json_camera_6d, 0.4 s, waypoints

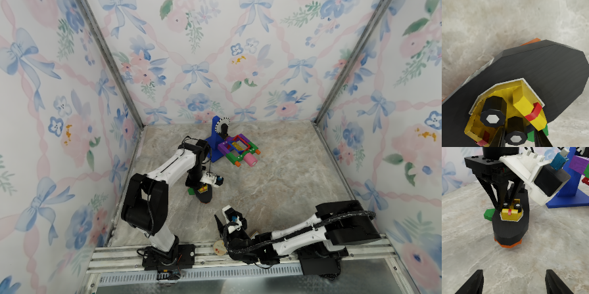R 9 265 724, -50 -49 71, 85 -41 33, 56. L -106 173 830, -2 64 77, -18 76 -63, 25. Camera 859, 1 -62 -78
{"right": {"position": [0.009, 0.265, 0.724], "rotation": [-0.129, -0.770, -0.624, 0.854, -0.407, 0.325], "gripper": 0.056}, "left": {"position": [-0.106, 0.173, 0.830], "rotation": [0.984, 0.150, -0.100, -0.179, 0.758, -0.628], "gripper": 0.025}}

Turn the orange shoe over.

{"right": {"position": [0.009, 0.265, 0.724], "rotation": [-0.129, -0.770, -0.624, 0.854, -0.406, 0.325], "gripper": 0.056}, "left": {"position": [-0.117, 0.144, 0.804], "rotation": [0.999, 0.038, -0.027, -0.047, 0.796, -0.604], "gripper": 0.024}}
